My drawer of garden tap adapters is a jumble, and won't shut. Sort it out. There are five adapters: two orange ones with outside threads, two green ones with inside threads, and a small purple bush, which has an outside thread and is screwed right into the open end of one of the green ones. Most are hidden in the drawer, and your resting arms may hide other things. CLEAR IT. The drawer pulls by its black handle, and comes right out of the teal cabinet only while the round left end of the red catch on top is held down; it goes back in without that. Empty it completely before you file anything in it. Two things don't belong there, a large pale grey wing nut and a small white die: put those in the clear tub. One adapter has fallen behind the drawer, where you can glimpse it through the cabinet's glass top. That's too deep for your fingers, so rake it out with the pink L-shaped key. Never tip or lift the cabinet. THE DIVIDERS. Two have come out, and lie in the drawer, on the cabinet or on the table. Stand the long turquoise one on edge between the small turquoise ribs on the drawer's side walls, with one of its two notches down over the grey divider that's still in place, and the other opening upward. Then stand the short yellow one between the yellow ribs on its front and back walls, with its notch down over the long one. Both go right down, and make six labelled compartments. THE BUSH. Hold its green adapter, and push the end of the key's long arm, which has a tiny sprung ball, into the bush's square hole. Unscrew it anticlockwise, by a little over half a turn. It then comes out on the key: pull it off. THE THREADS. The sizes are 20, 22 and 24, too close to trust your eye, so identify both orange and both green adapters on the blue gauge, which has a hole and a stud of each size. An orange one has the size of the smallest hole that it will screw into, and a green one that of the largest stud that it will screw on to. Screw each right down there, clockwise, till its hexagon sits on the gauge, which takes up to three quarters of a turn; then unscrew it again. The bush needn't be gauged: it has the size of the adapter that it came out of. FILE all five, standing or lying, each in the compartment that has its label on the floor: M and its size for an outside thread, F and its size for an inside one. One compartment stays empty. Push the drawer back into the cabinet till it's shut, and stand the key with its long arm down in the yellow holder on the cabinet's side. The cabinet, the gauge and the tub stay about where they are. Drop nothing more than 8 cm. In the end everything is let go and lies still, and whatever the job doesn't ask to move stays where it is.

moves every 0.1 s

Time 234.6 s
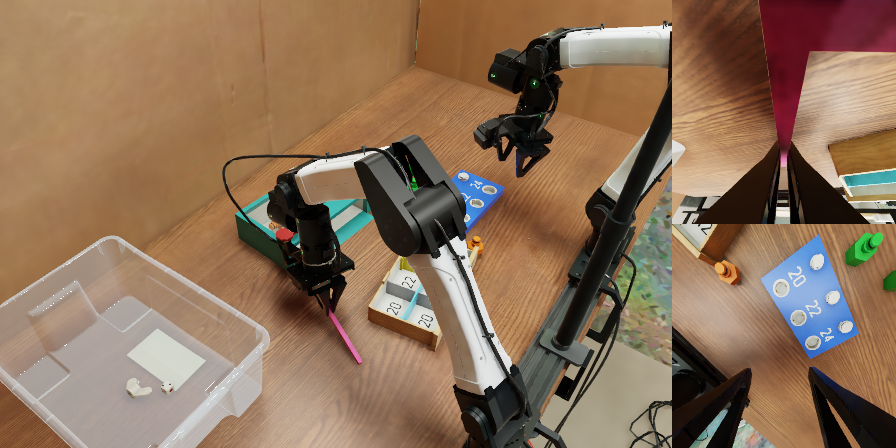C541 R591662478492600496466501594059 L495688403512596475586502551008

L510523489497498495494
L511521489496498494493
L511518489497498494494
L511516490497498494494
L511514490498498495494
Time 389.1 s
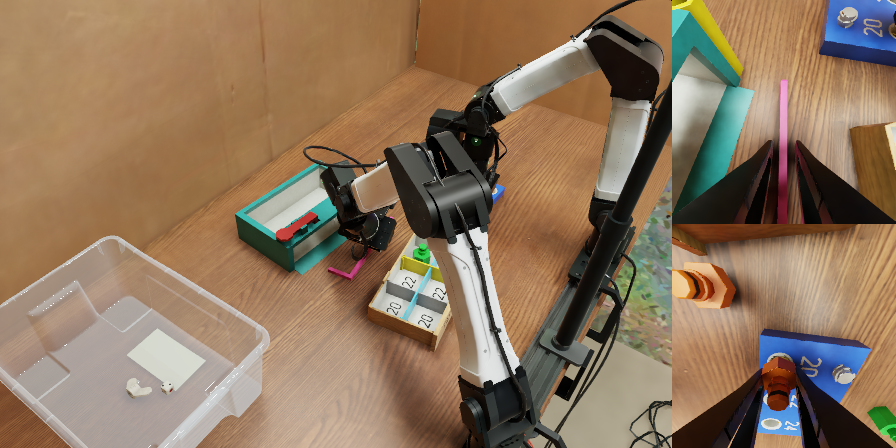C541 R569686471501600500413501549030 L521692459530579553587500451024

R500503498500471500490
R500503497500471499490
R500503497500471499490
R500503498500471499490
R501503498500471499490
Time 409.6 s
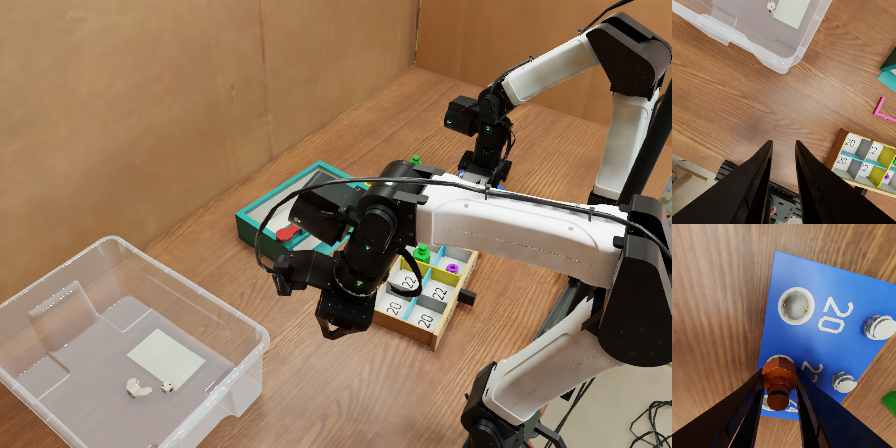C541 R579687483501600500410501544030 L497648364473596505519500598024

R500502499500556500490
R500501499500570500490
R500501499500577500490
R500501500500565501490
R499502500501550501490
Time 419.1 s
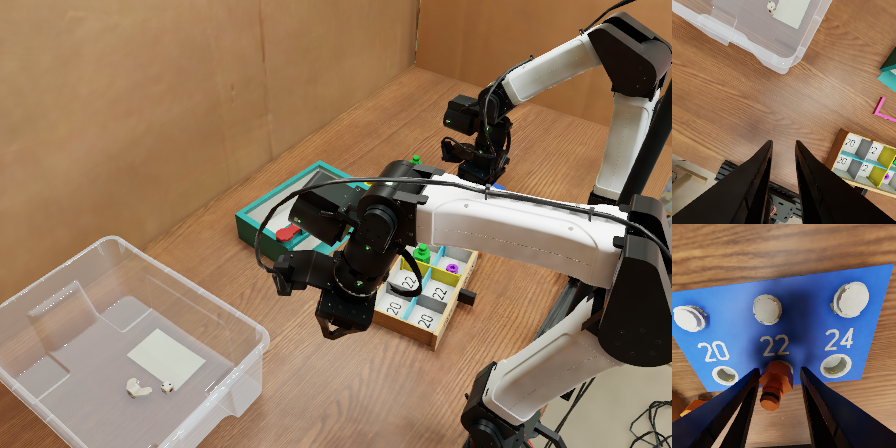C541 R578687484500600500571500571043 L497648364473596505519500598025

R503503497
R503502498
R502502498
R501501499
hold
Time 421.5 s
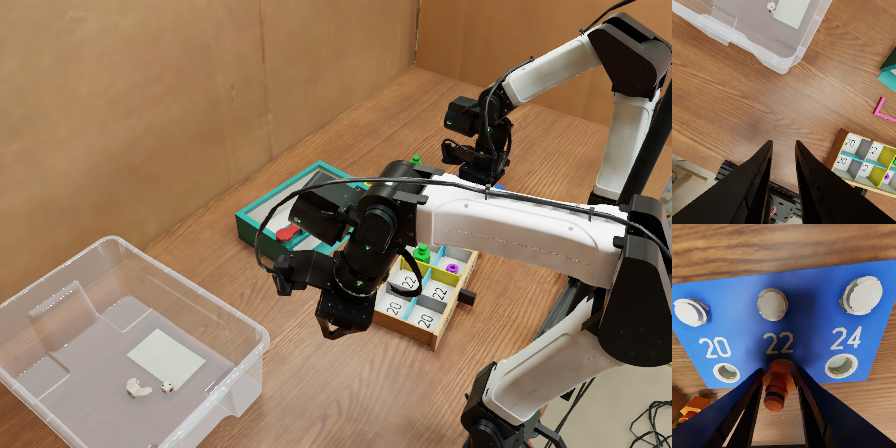C541 R578687483499600498568502573035 L497648364473596505519500598025

R502499501501463499490
R502499501501444499490
R501500501501429499490
R501500501501422499490
R501500502501435499490
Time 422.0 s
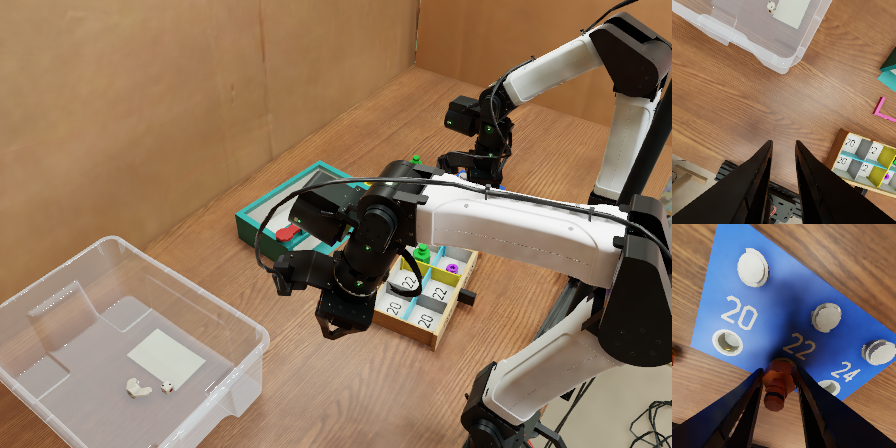C541 R578687482499600498505502600035 L497648364473596505519500598025

R500500502501449499490
R500501502501465499490
R500501503501474499490
R500500503500484499490
R500498503500491499490
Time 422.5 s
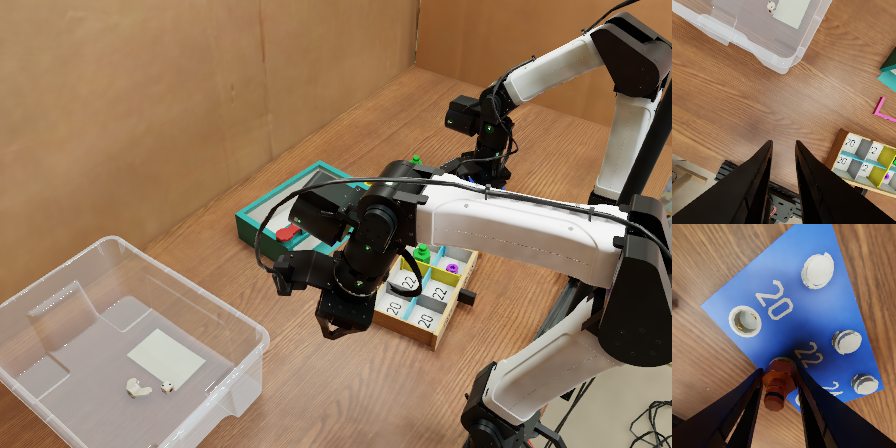C541 R578687482500600499467501594035 L497648364473596505519500598025

R499496503500495500490
R499494504
R498494504
R498495504
R498495504
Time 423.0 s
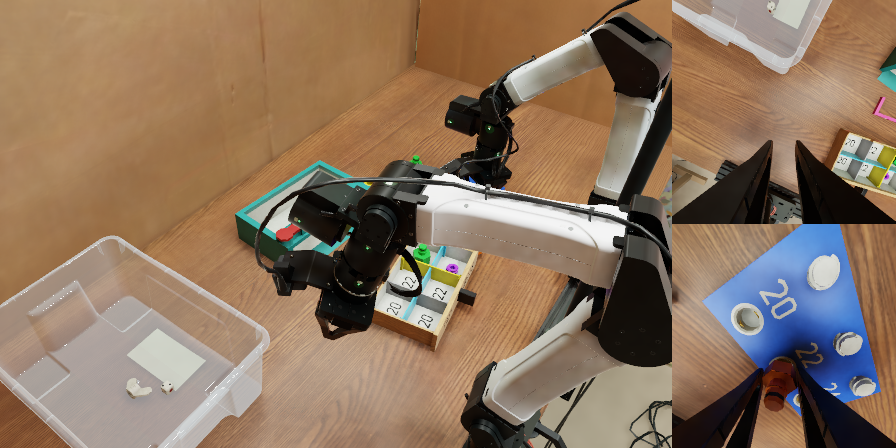C541 R578686482500600499463501593035 L497648364473596505519500598025

R498495504
R498495503
R498495503
R498496503
R497497504
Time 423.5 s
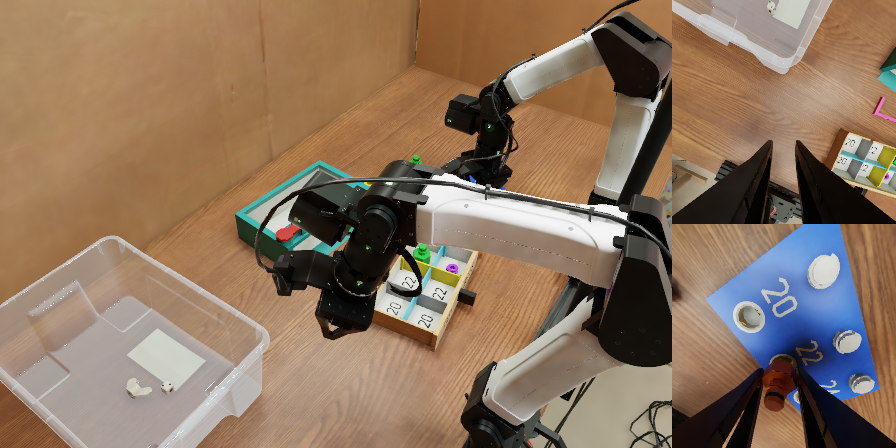C541 R579686482501600498463502593035 L497648364473596505519500598025

R497498503
R496498502
R495499500
R496499500
R496499500
R496499500
R496499499
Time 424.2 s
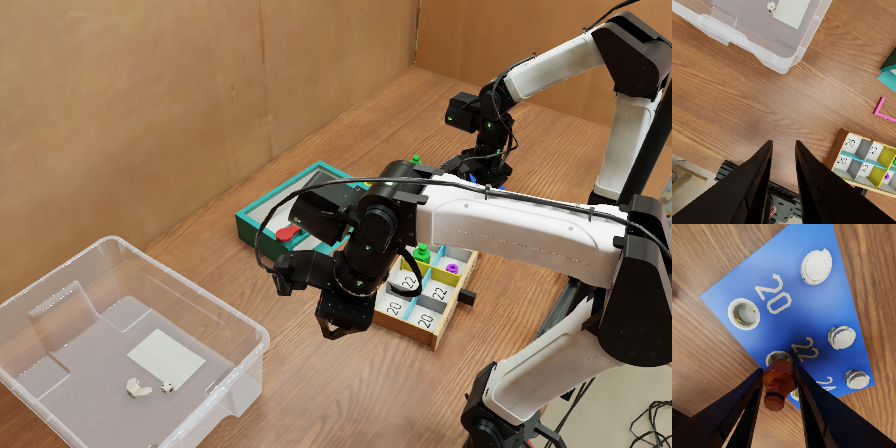C541 R579685483502600500464501593035 L497648364473596505519500598025

R497500499
R497500498
R498500498
R498500498
R498500498
R498500498
R499500498
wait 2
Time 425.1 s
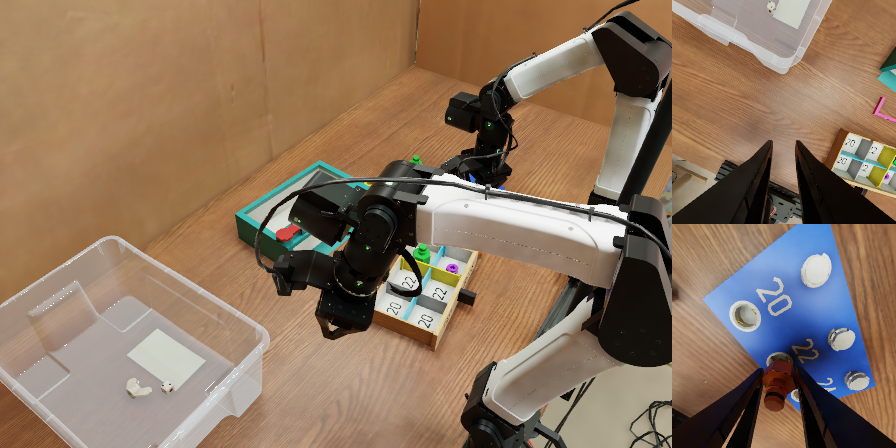C541 R578685483501600499464501593034 L497648364473596505519500598025

hold
hold
R498479495501504500490
R496458490501507500490
R487455482502512501490
R478464476504515503490
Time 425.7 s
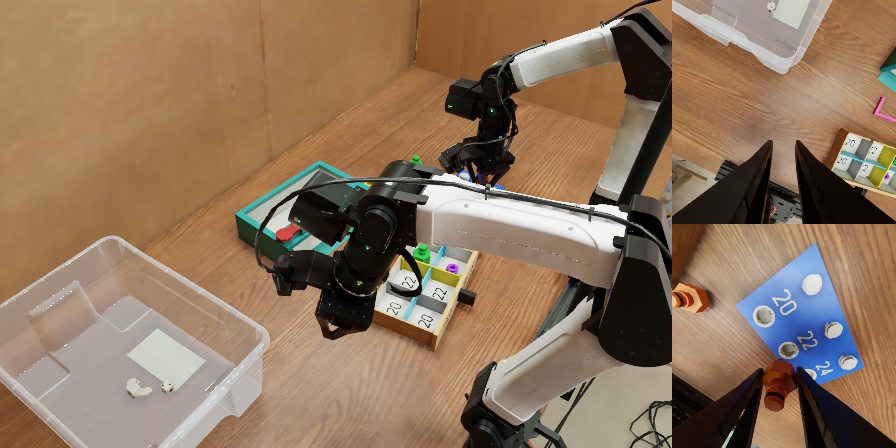C541 R576675478501600498469502595034 L497648364473596505519500598025

R481478469502517502490
R484488464501519500490
R483492463501521501490
R481494462501521501490
R482495462501522501490
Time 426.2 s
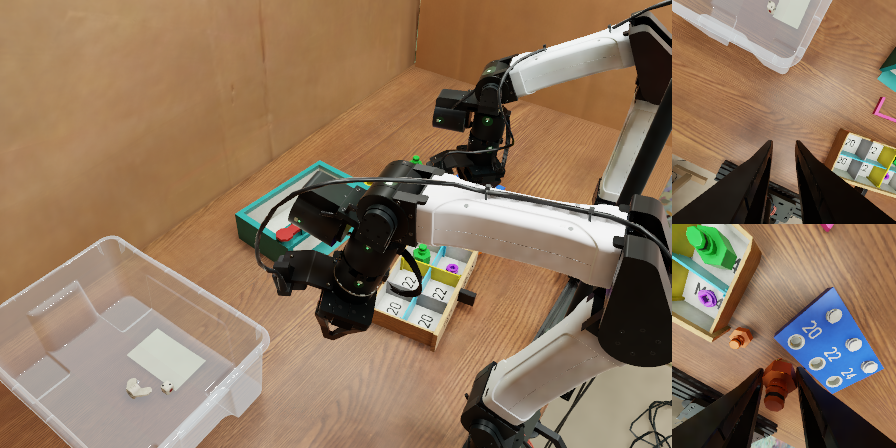C541 R568671463501600499486502599034 L497648364473596505519500598025

R482496461501522501490
R482497461501522501490
R482498462501522500490
R482500462501522500490
R482502462501522499490
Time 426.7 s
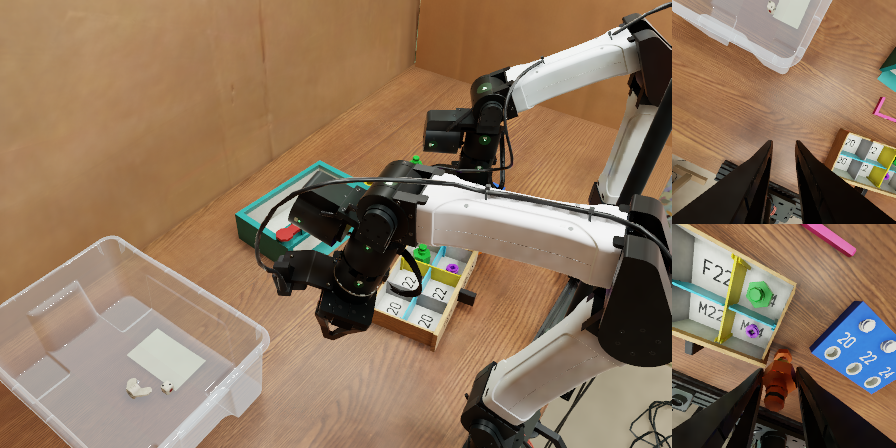C541 R560670446499600499506501600034 L497648364473596505519500598025

R483503462501522498490
R482503463501522499490
R483503463501521499490
R484503465501520498490
R485504468501519498490
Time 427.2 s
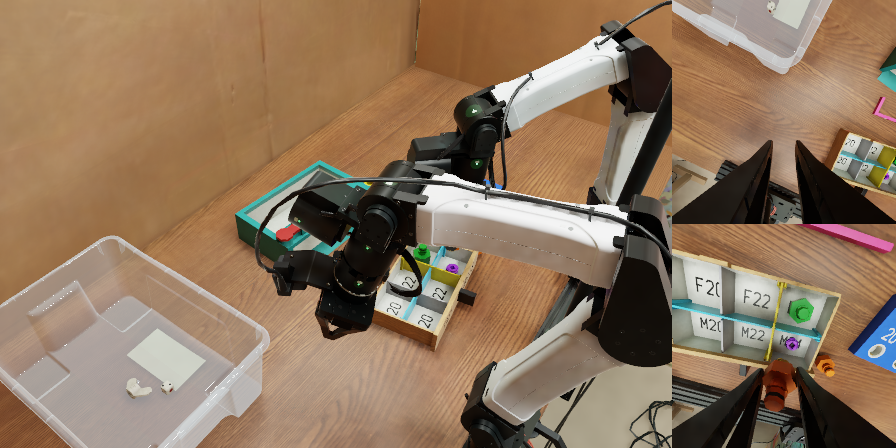C541 R552670430499600499526502596034 L497648364473596505519500598025

R488504473501517499490
R492504478501515499490
R495503485502511499490
R496507490502508498490
R497510493502506498490
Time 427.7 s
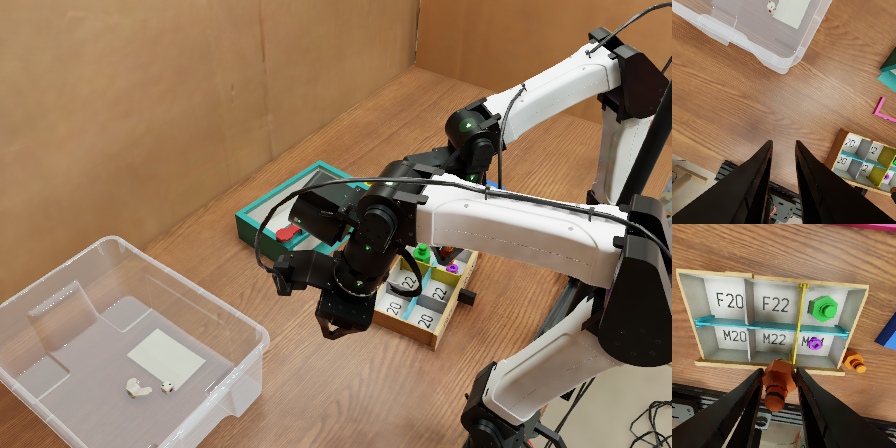C541 R548671422499600498540502592034 L497648364473596505519500598025

R498512494502505498490
R498511494502504499490
R497510494502503500490
R496510494502503500490
R497511494502503499490
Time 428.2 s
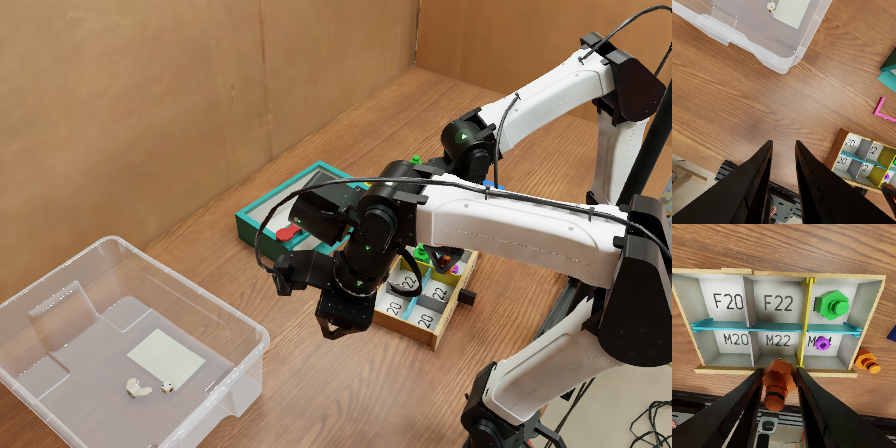C541 R548674420501600499544501590034 L497648364473596505519500598025

R498509496
R497506497
R497504498
R497504498
R498504499
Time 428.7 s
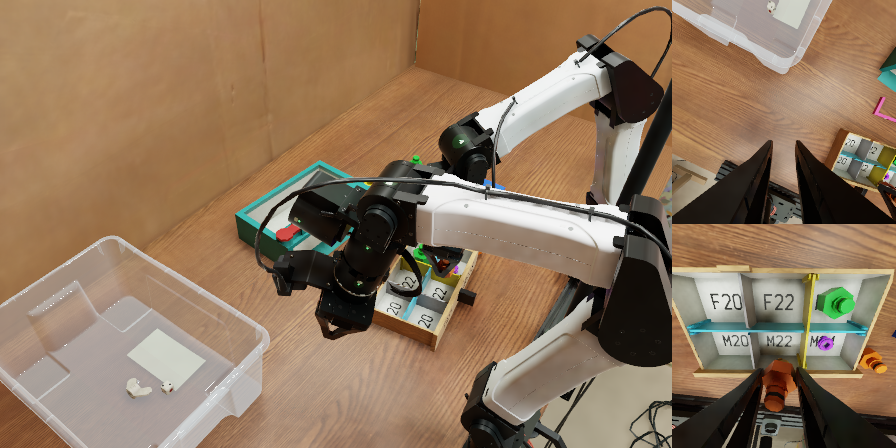C541 R548675419501600499545500589034 L497648364473596505519500598025

R498504499
R499503499
hold
hold
R499500502
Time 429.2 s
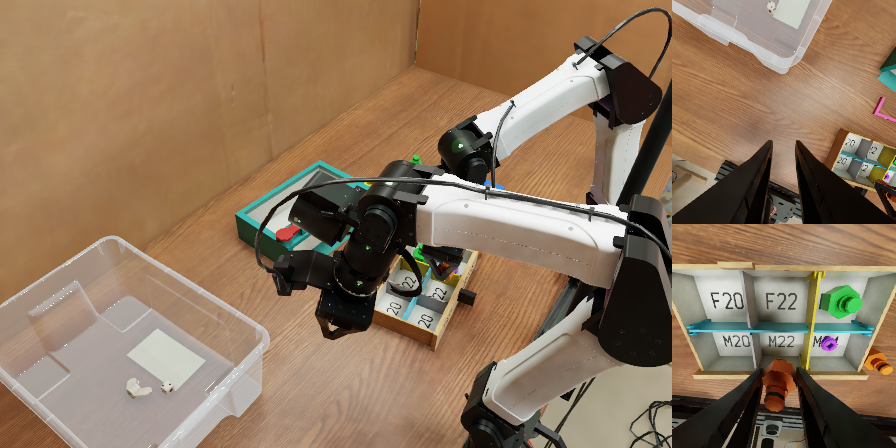C541 R548676418502600499545500589034 L497648364473596505519500598025

R499500502
R499500502
hold
hold
hold
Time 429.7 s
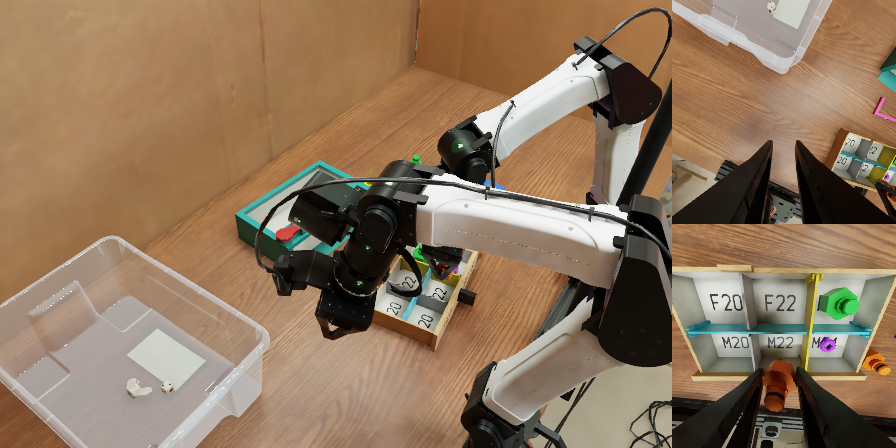C541 R547676419501600500545499589034 L497648364473596505519500598025

hold
R502509501
R504518501
R508518502
R514523504501500495490
R511522503501500496490
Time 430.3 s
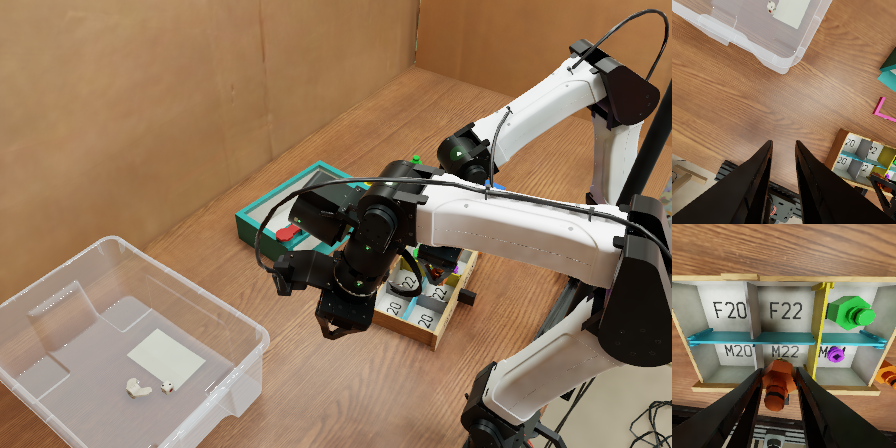C541 R545679418497600499545502589034 L497648364473596505519500598025

R511521503501500496490
R512519503501500496490
R511517502501500496490
R510516502501500496490
R510514502501500496490
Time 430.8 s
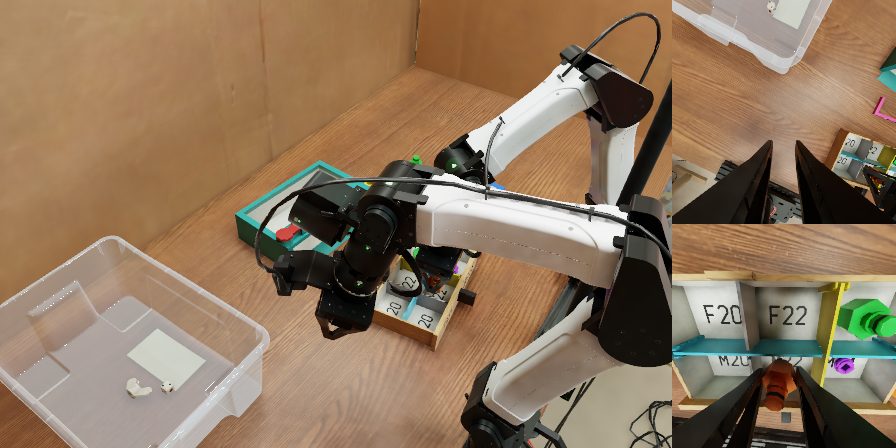C541 R544684418497600499545502589034 L497648364473596505519500598025

R511514503501500496490
R511515502501500496490
R511514503501500496490
R512512503501500495490
R512509503501500496490
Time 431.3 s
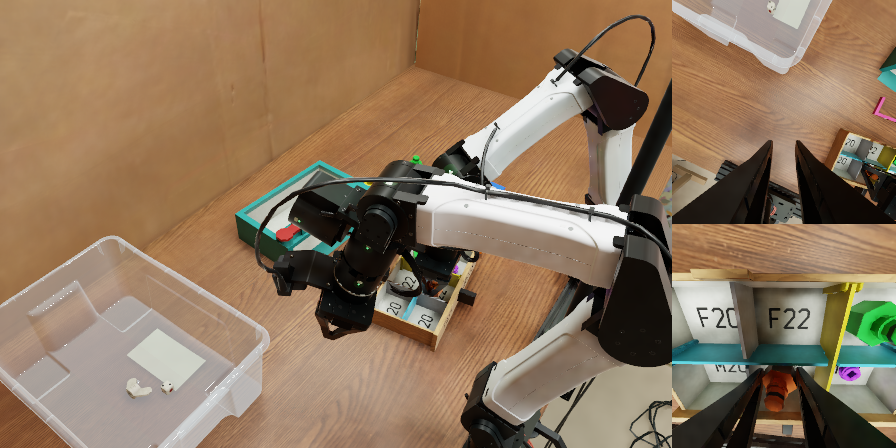C541 R544687418497600499545502589034 L497648364473596505519500598025

R512508503500500496490
R511507503500500496490
R512507503500500496490
R509505502
R507503501
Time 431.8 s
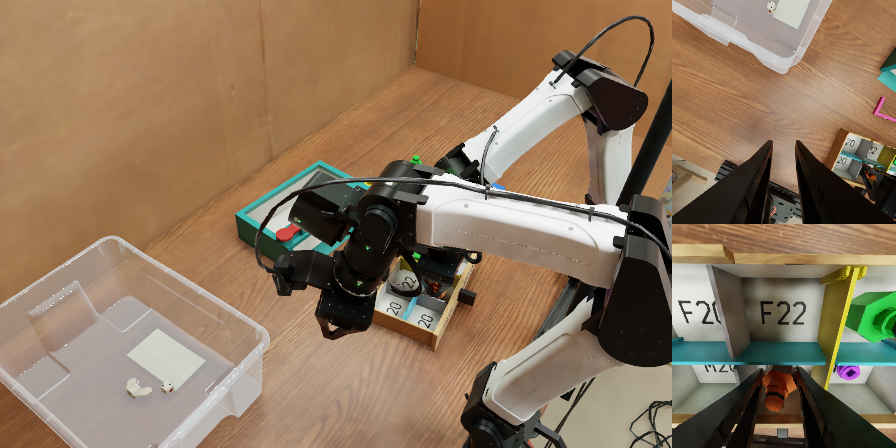C541 R546689418500600500545500589034 L497648364473596505519500598025

R503501500
R502501500
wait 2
R501500499500500500514
R501500500500500500509
R501500500500500500507
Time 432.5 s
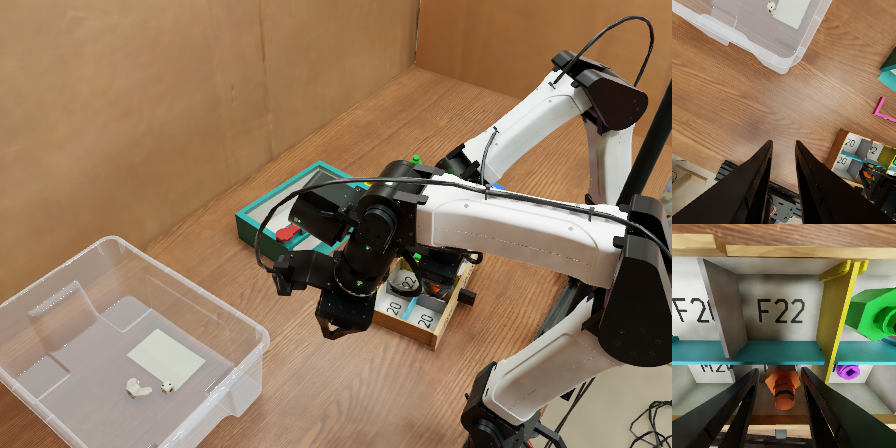C541 R546689419501600500545500589044 L497648364473596505519500598025

hold
hold
hold
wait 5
R496480499
R492461498
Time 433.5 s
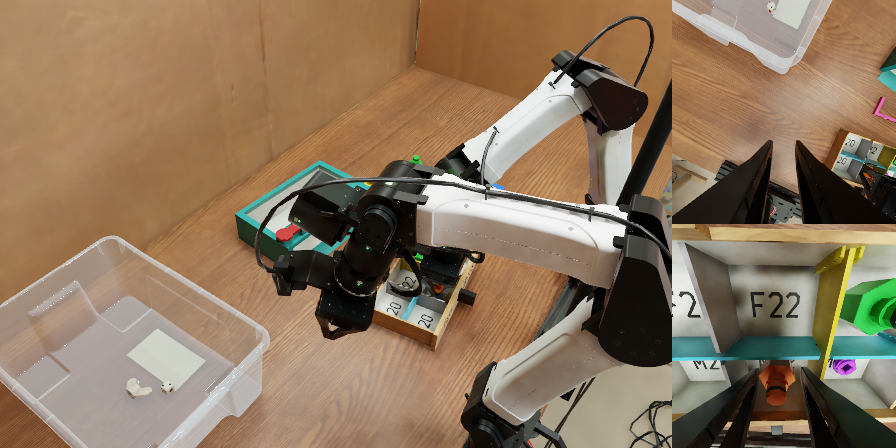C541 R549688419505600501545496589043 L497648364473596505519500598025

R486447497499501503500
R481441496498503508500
R490450502498510508500
R497459507499517508500
R505474513499522506500
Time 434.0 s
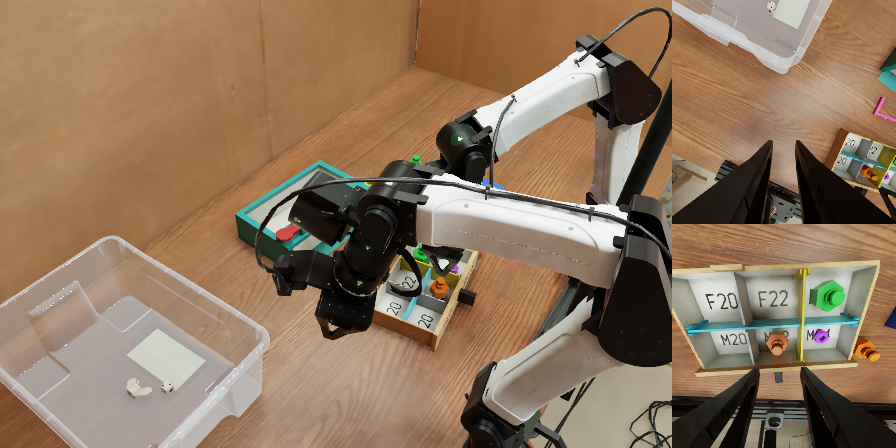C541 R549673419505600501550497587043 L497648364473596505519500598025

R510483520499526506500
R517491524499527503500
R518495525500527502500
R514496523500527503500
R514496523500527504500
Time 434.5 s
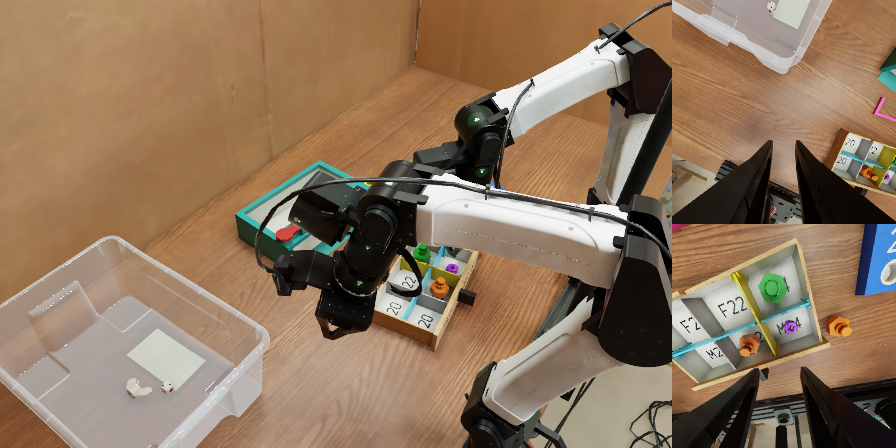C541 R557671429504600500576497564043 L497648364473596505519500598025

R514495524500527504500
R514494524500527504500
R513494524500527504500
R513495524500527504500
R513497523500526504500
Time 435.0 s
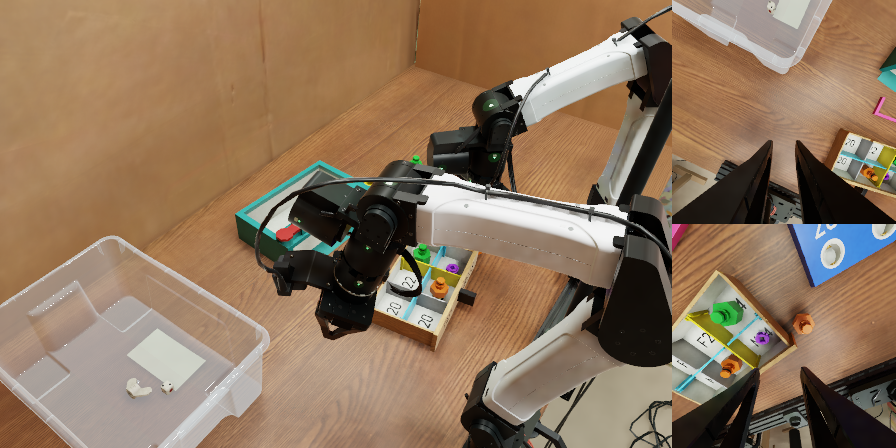C541 R564671437503600500592497539043 L497648364473596505519500598025

R513498523500526503500
R512502521500526503500
R510504519500525503500
R507503513500519503500
R502505508500513503500
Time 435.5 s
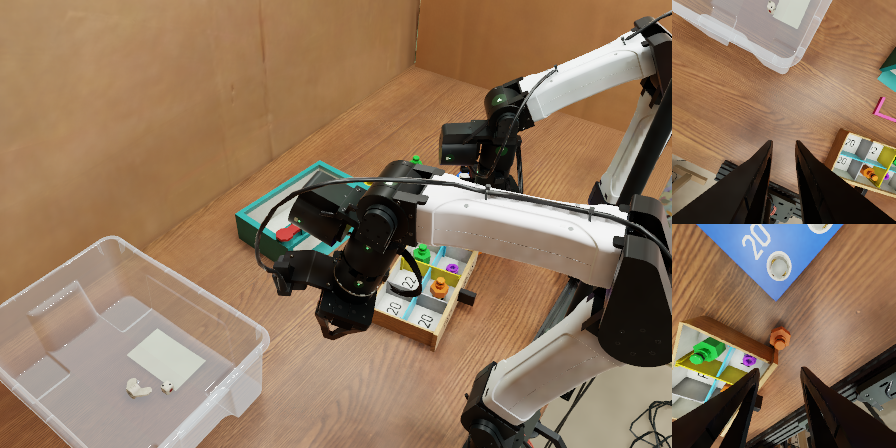C541 R571673445503600499600497509043 L497648364473596505519500598025

R499507505501508503500
R499508504501506502500
R500507504501505502500
R499507504501505501500
R500507504500505501500
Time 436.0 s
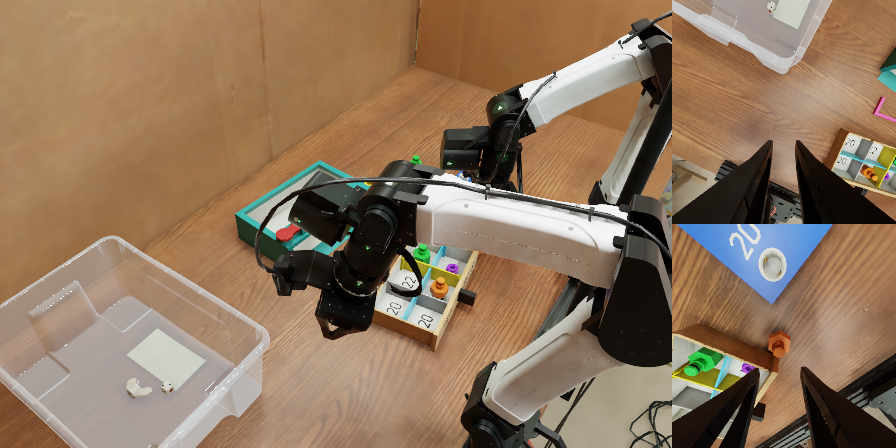C541 R571677446501600499600499503043 L497648364473596505519500598025

R499507505500505501500
R500508504500504500500
R500505503501503500500
R500503503
R499502503
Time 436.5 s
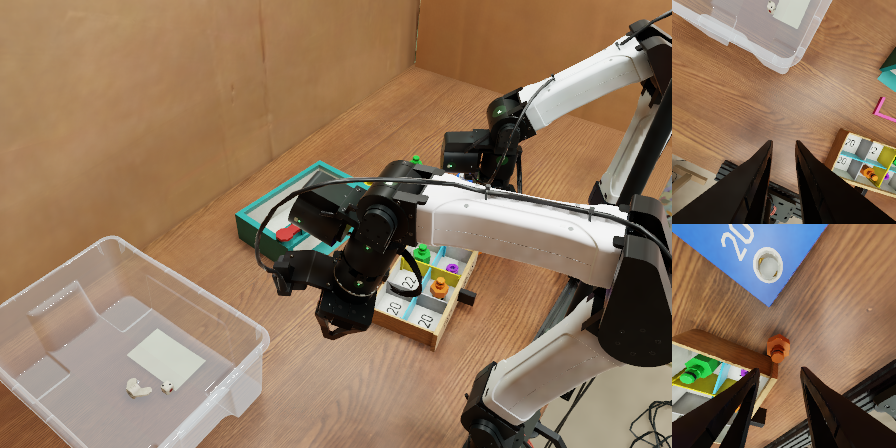C541 R571679446500600499600500500043 L497648364473596505519500598025

R498502503
R498501503
R499501503
R499501503
R499501503
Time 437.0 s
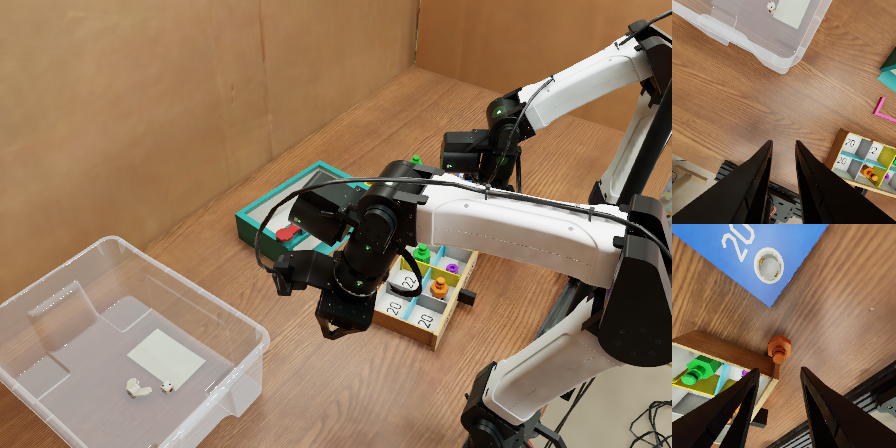C541 R571679446500600499600500499043 L497648364473596505519500598025

R500501502
hold
hold
hold
R500506503500502500500
R499512504500504500500
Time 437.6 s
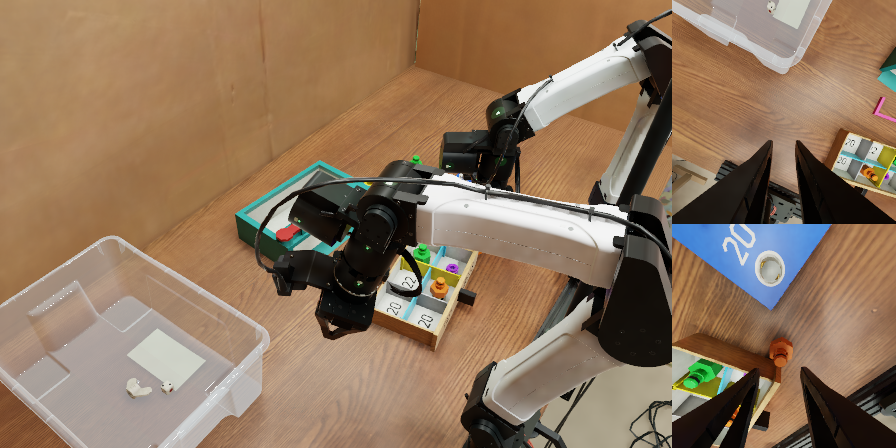C541 R570680447499600500600501498043 L497648364473596505519500598025

R501515503500504499500
R502514501
R502512500
R501511500
R501508500
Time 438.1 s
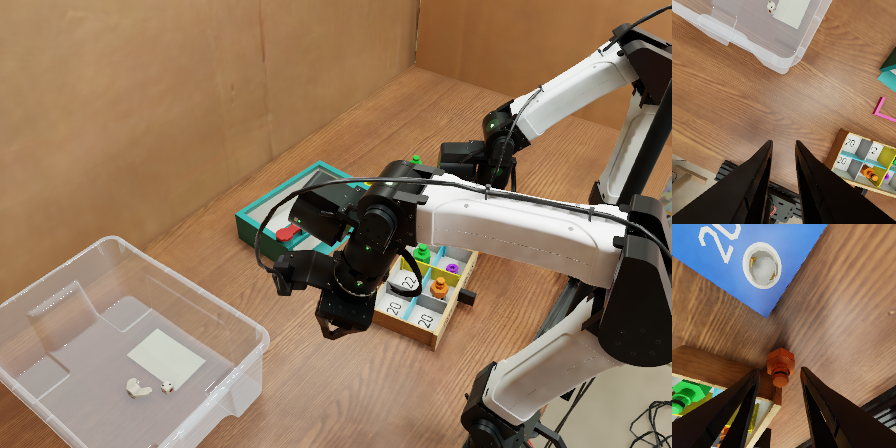C541 R570686448500600500600500495043 L497648364473596505519500598025

R501507500
R501507500
R501507500
R501508500
R501508500
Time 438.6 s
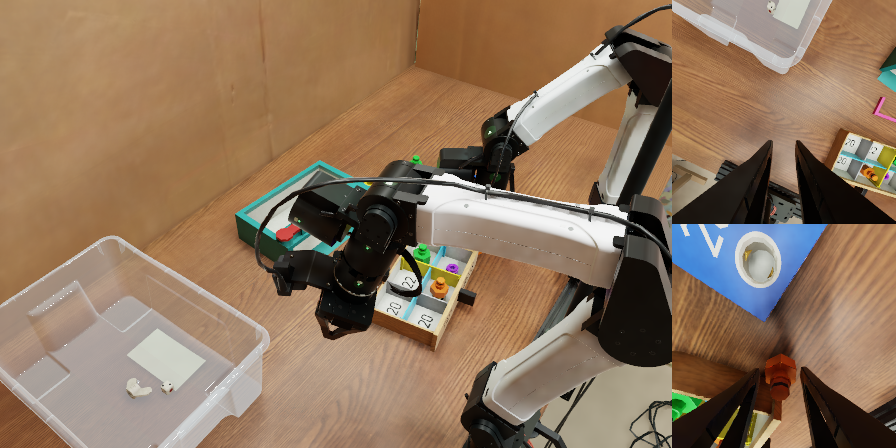C541 R570689448500600500600500495043 L497648364473596505519500598025

R501508500
R501505500
R501502500
hold
hold
hold
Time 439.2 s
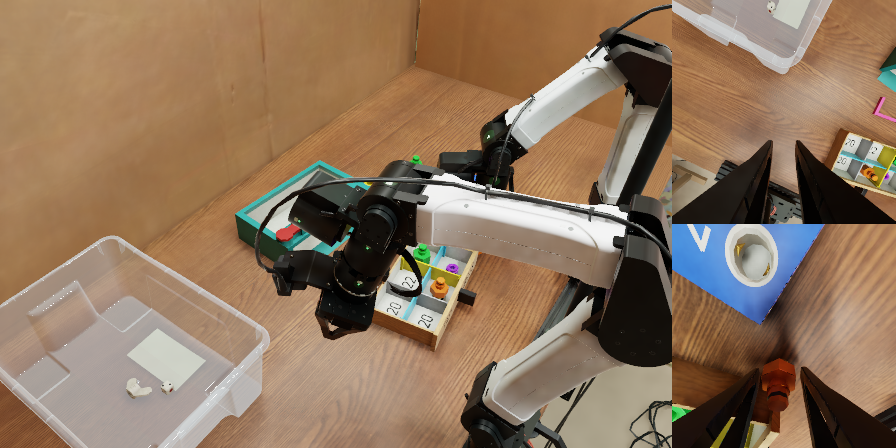C541 R571691448500600500600500494043 L497648364473596505519500598025

R500500500500500500460
R500500500500500500460
R500500500500500500472
R500500500500500500472
R500500500500500500472
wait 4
R496480501500495500490
R492461501500491500490
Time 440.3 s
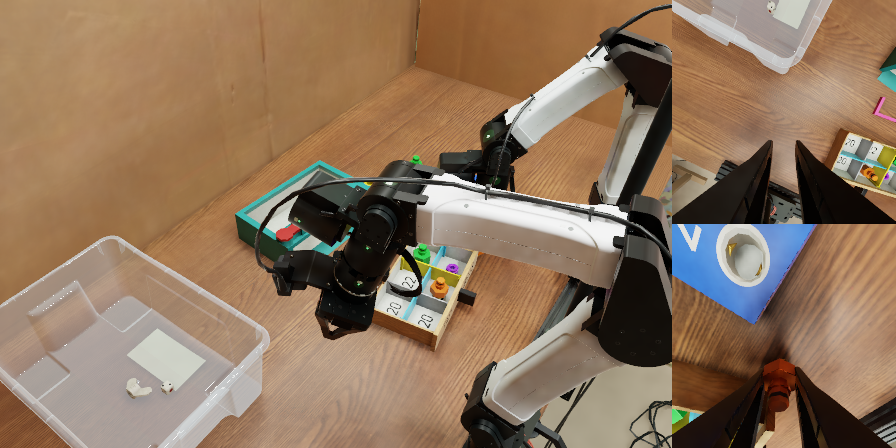C541 R572690448502600499600498495029 L497648364473596505519500598025

R486458503500483503490
R479462504500477509490
R487471503500473506490
R491474502500472504490
R489473503500471505490
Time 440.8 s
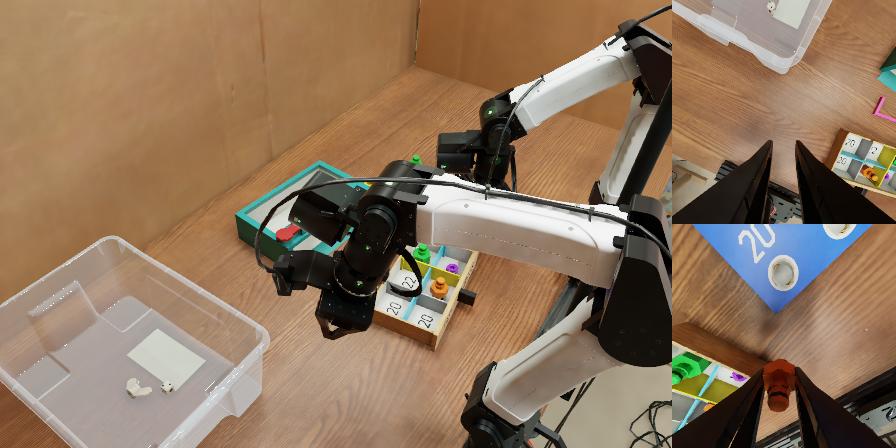C541 R571680448504600499598496520029 L497648364473596505519500598025

R489472503500470506490
R490472503500469506490
R491472502500469505490
R491474503500469505490
R491475504500469505490
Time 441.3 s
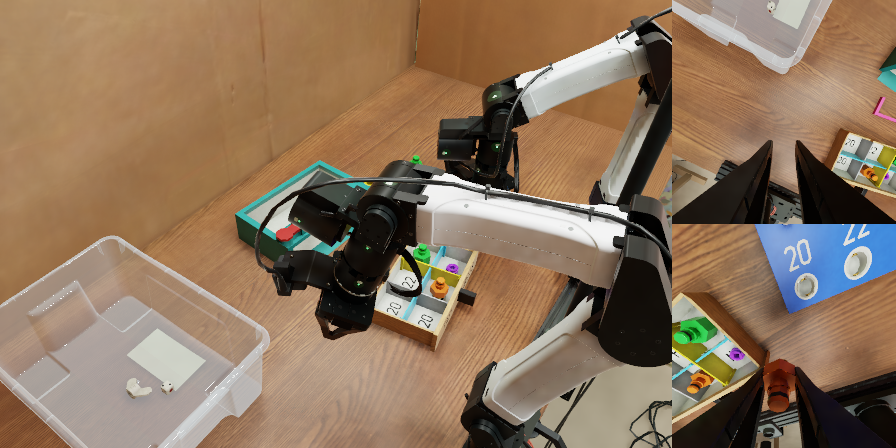C541 R571674449504600499587497549029 L497648364473596505519500598025

R492477506500469505490
R492479507500469505490
R492483510500469505490
R492485512500469505490
R493487514500469505490
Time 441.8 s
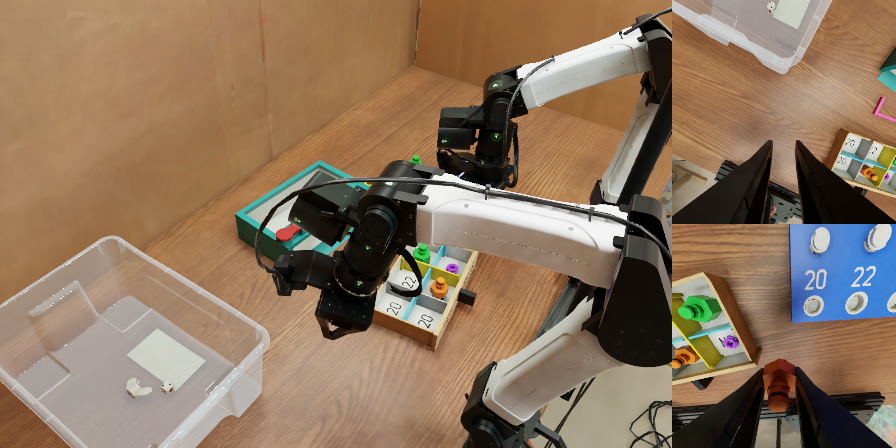C541 R571671453504600499564498577029 L497648364473596505519500598025

R492488514500468505490
R492489515500468504490
R491489515500468504490
R491490515500468504490
R492493515500468503490
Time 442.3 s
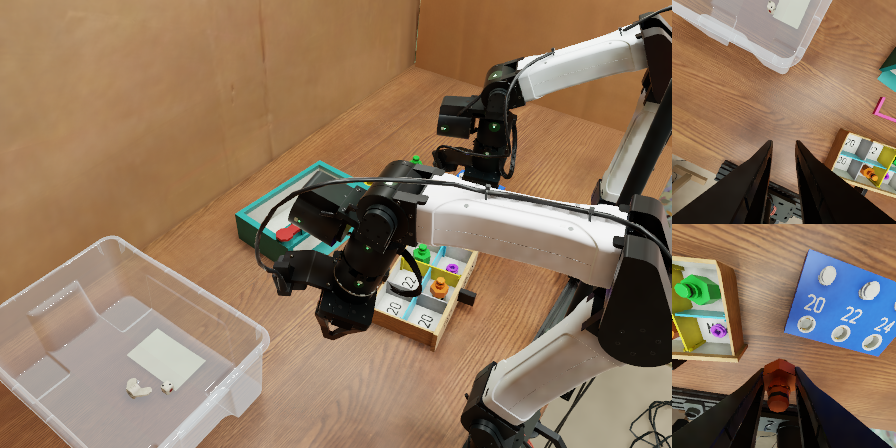C541 R571670459503600499536500593029 L497648364473596505519500598025

R492493515500468503490
R492493515500467503490
R490493515500467503490
R489493515500468503490
R489493515500468503490
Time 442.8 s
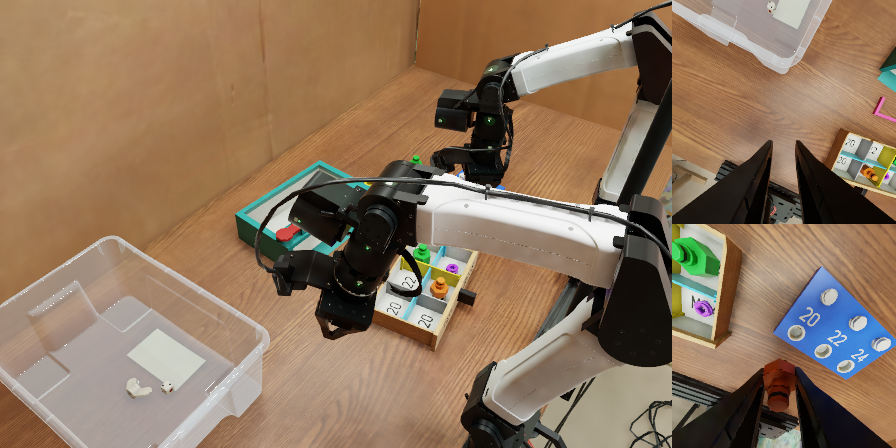C541 R571671465504600499502501600029 L497648364473596505519500598025

R489494515500468503490
R489497513500468504490
R489500511500468504490
R490504508499468503490
R492508506499468502490
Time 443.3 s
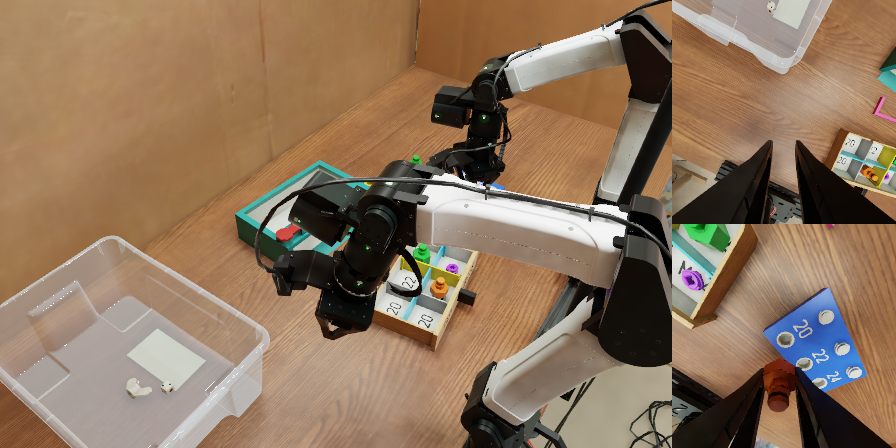C541 R569673470503600500468501595029 L497648364473596505519500598025

R493510504499475502490
R496511501499483502490
R499511498498489500490
R500510497498493500490
R499509497498494500490
